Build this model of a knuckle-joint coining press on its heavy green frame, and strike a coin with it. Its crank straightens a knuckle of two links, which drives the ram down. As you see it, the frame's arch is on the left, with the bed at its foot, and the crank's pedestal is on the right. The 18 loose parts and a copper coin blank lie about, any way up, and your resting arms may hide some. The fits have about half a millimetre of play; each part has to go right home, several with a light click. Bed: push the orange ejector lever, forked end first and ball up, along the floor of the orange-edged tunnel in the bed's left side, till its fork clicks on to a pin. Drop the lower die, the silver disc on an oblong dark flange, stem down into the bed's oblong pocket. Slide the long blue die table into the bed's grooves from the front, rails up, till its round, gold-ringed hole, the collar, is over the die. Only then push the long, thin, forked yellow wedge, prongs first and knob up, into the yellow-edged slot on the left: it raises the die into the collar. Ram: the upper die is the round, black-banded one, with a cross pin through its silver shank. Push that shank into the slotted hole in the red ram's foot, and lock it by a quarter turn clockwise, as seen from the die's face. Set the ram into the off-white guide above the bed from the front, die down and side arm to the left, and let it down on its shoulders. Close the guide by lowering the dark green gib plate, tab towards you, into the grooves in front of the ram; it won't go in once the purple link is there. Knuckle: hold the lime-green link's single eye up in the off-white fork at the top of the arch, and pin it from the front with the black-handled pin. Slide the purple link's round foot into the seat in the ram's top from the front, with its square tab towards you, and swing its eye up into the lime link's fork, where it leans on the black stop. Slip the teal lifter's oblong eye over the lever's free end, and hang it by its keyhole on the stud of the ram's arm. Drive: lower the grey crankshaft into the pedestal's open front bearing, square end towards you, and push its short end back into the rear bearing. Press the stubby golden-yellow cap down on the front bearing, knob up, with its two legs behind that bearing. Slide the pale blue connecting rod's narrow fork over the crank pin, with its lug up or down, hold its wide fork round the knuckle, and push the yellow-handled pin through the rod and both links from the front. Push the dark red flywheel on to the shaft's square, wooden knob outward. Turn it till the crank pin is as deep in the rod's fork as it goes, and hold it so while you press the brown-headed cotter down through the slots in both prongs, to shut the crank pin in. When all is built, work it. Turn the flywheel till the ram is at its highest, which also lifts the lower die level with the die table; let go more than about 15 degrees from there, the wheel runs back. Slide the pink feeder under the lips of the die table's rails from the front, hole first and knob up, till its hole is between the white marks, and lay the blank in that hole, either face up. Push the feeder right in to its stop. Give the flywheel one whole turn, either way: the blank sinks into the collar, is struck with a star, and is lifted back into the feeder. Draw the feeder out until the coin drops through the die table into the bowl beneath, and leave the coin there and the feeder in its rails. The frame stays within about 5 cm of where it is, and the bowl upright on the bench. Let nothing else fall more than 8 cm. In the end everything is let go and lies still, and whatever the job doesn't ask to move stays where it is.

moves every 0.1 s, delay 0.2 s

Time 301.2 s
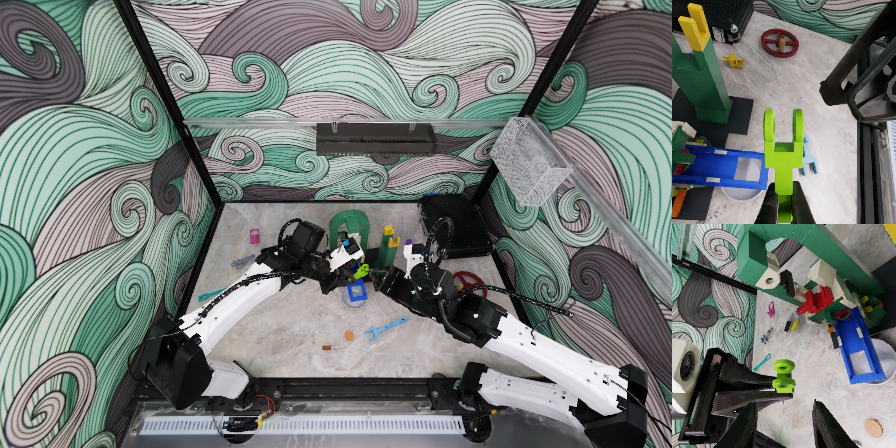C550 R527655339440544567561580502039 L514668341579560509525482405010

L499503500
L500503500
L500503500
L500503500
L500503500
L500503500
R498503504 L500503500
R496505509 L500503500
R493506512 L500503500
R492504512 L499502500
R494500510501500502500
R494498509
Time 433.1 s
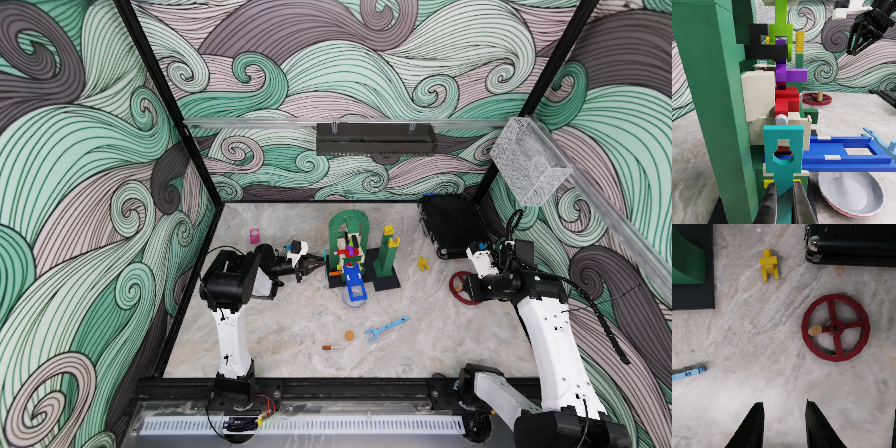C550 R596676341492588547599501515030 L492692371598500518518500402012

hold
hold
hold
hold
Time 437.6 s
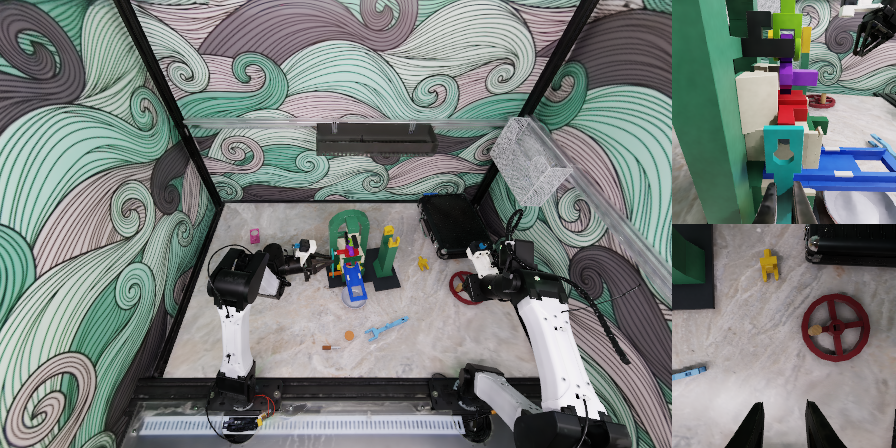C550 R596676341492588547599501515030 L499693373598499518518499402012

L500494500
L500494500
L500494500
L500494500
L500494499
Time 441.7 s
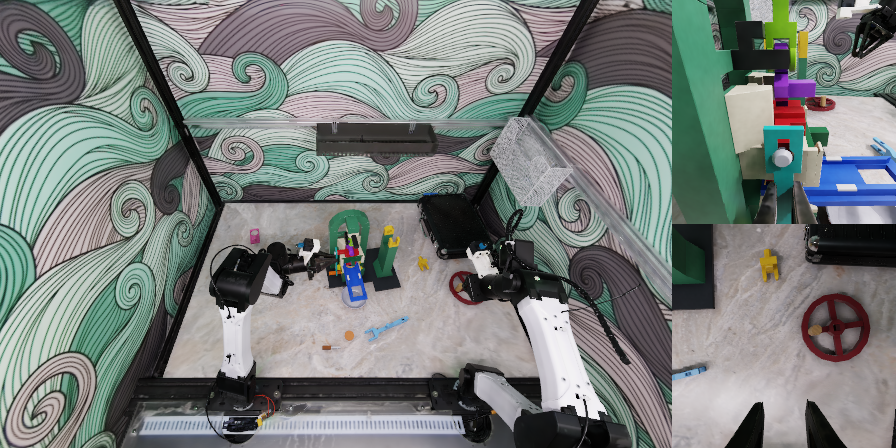C550 R596676341492588547599501515030 L502692373598498518518501402012

L497513501496499501490
L497513501496499501490
L497513501496499501490
L497513501496499501490
L497511501497499501490
L498506501
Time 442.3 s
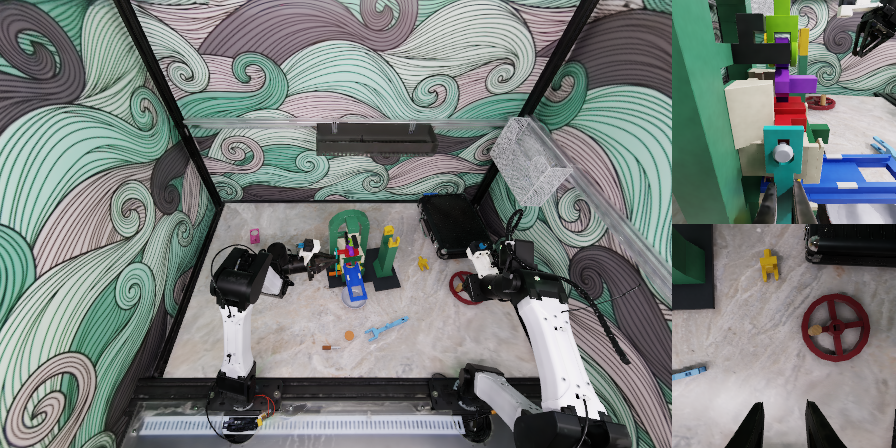C550 R596676341492588547599501515030 L502693373598499518518500402012

L498505500
L498505500
L498505500
L499505499
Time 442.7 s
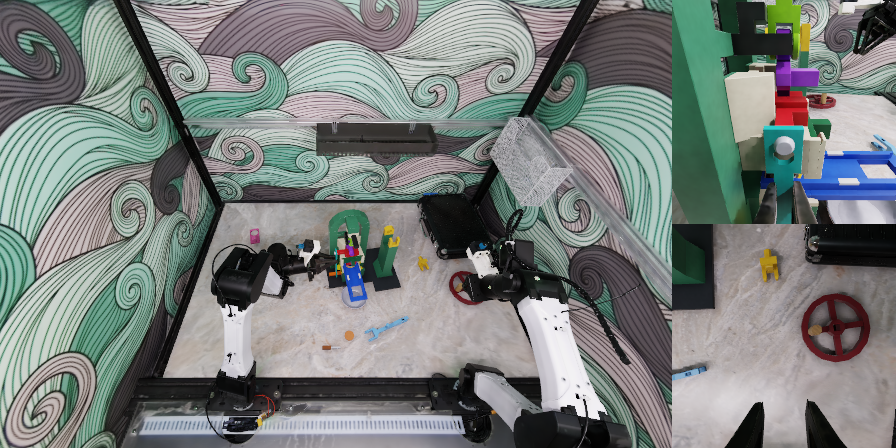C550 R596676341492588547599501515030 L502694373598499518518501402011

L500505499
L500505499
L500505499
L500505499
L500505499
L500505499
L500505499
L500503500
L500501500500500500490
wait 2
L500501500499500500517
L500501500499500500517
L500500500500500500515
L500490500504500499500
L500483501507500499500
L500483501507501499500
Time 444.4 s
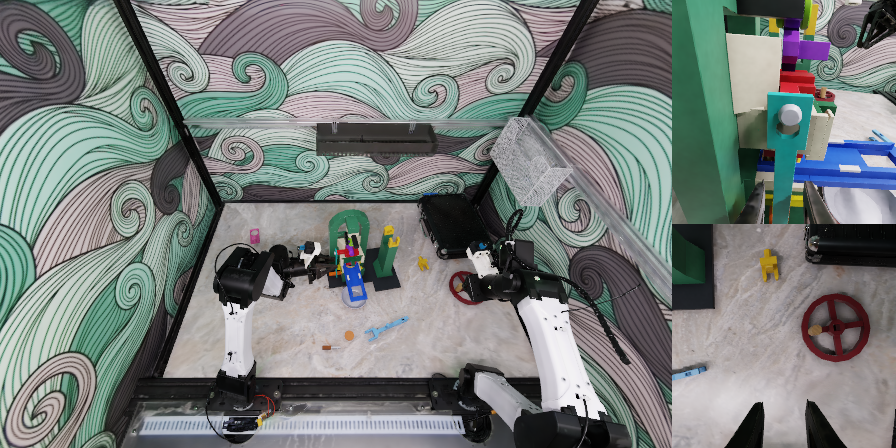C550 R596676341492588547599501515030 L501698373598502518518494402027

L500484501507501499500
L500485501506501499500
L500489501505500499500
L500493501504500499500
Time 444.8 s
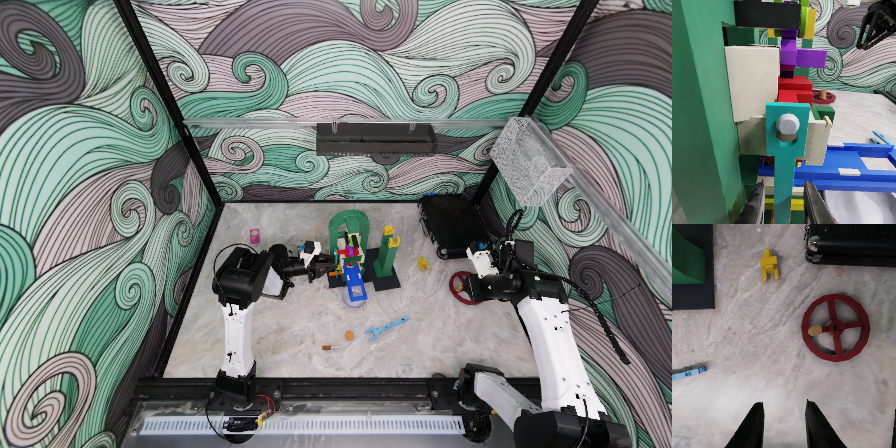C550 R596676341492588547599501515030 L501696373598501518518497402027

L500496501
L500498501
hold
hold
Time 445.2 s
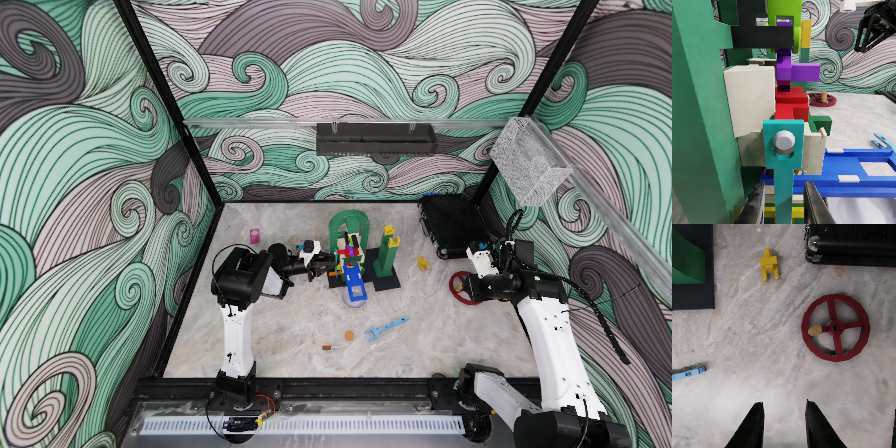C550 R596676341492588547599501515030 L501694373598500518518500402027

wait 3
L498501500
L496501499
L492502499
L489502497
L487502496
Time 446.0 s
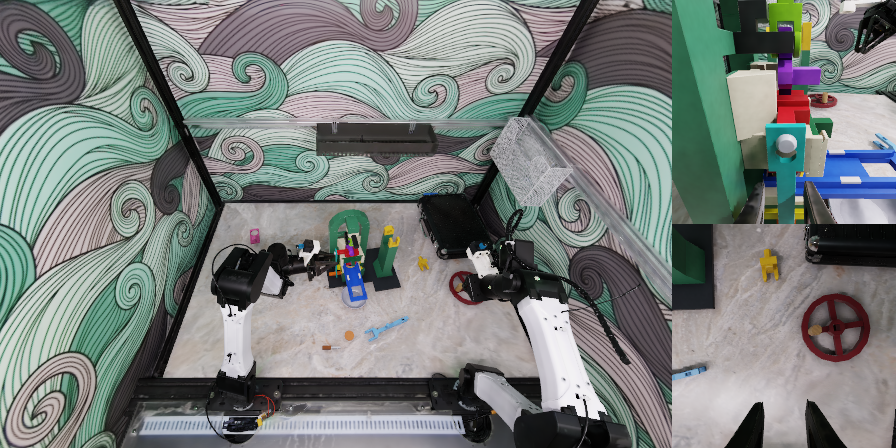C550 R596676341492588547599501515030 L501694374598499519519501402027

L486502494
L484503492
L483502491
L477503487497498501525
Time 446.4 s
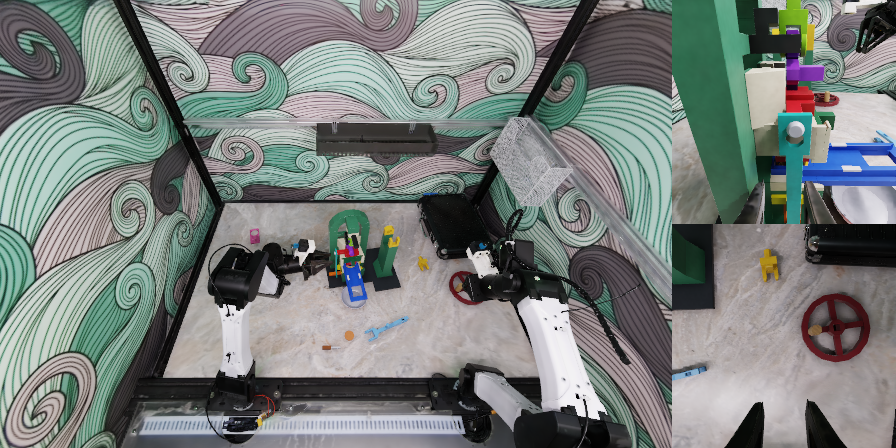C550 R596676341492588547599501515030 L496694374598499519519501402027

L473503483496494502525
L477506484494488503514
L484509487493484505500
L488513496492480506500
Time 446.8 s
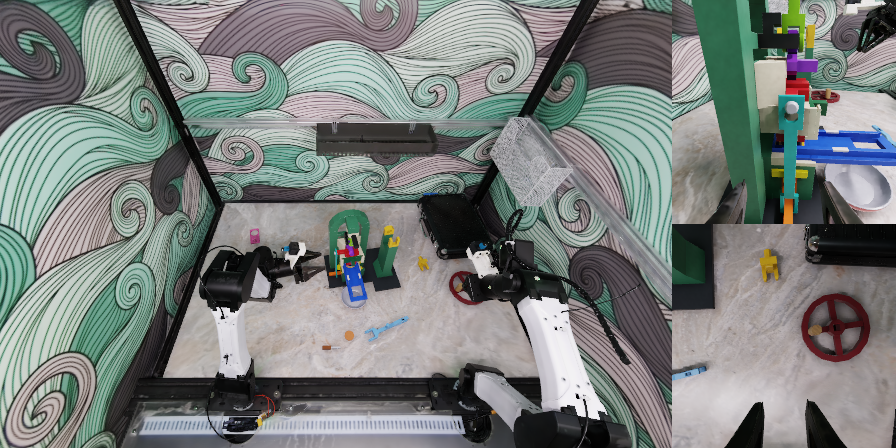C550 R596676341492588547599501515030 L488694371597501525525500403052

L486517504490477507500
L480518512490475508500
L476520515489473508500
L472520516488473508500
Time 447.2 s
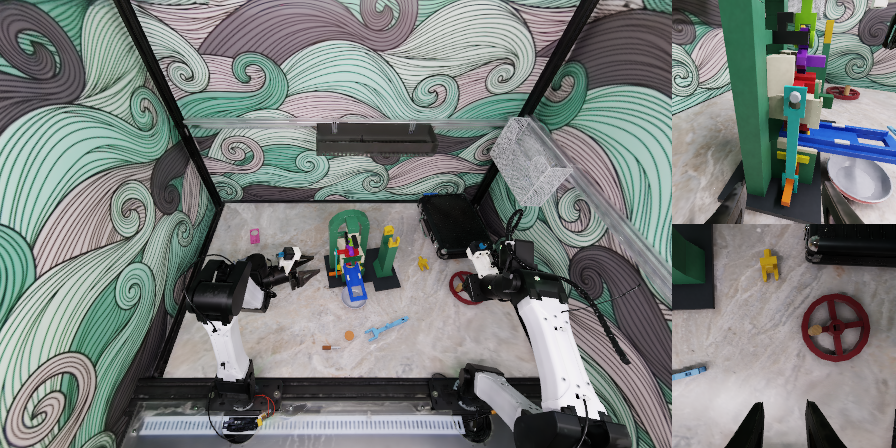C550 R596676341492588547599501515030 L484694370590507543544497410052

L470521516488473508500
L467521516487473508500
L465521515487473507500
L464521512486473507500
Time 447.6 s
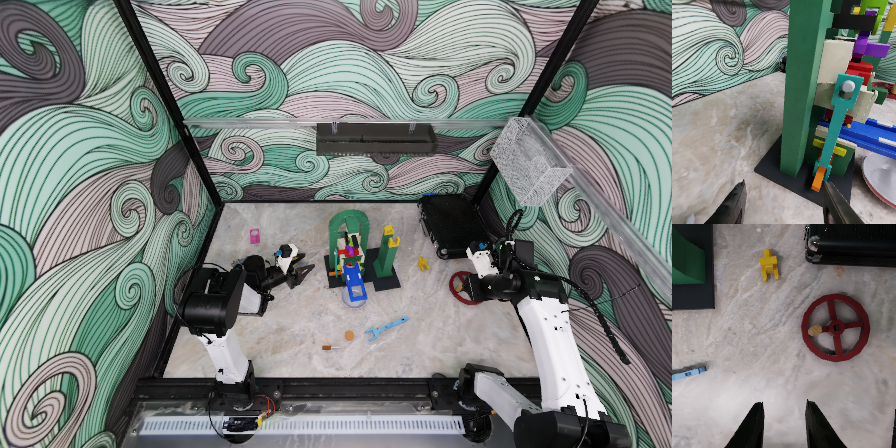C550 R596676341492588547599501515030 L477696375576516564565494424052

L463521509486473506500
L462520506485473504500
L462520503485472503500
L463520500485472501500
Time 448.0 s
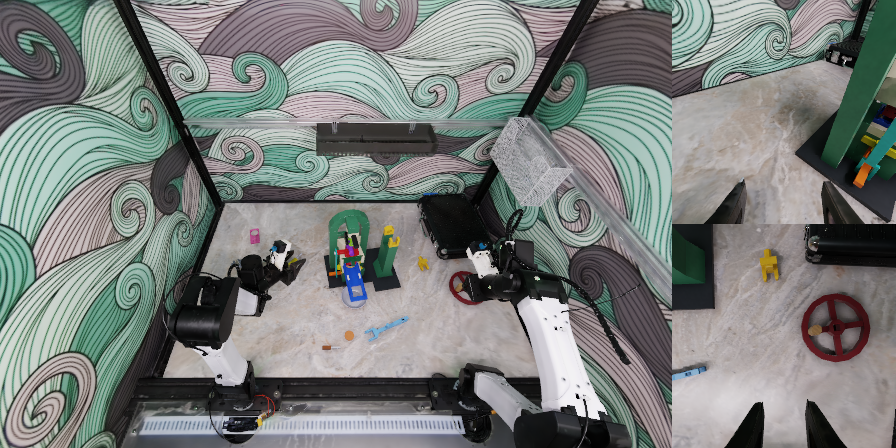C550 R596676341492588547599501515030 L467697380557525578582494443052

L465520497485473500500
L465520495485473498500
L466520493485472497500
L465521492485472497500
